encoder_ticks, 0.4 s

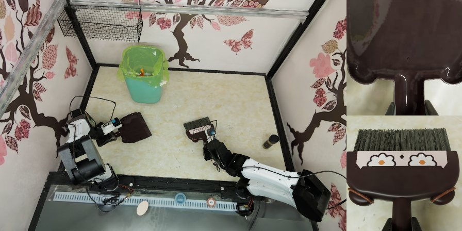R joints 53 54 15 -6 23 23, 206 -139 67, 70 28 -65, 37 -93 -1, 21. L joints 31 78 42 -53 32 91, 219 334 68, 29 -44 -85, -86 -51 -2, 29. Camera -177 28 983, 51 1 -86, 5 -100 2
2653,2666,2223,1979,2312,2304,21,2405,2932,2522,1451,2418,3078,29

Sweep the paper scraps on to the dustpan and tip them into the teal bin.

2668,2852,2097,2333,2346,2294,0,2399,2999,2430,1608,2415,3064,0
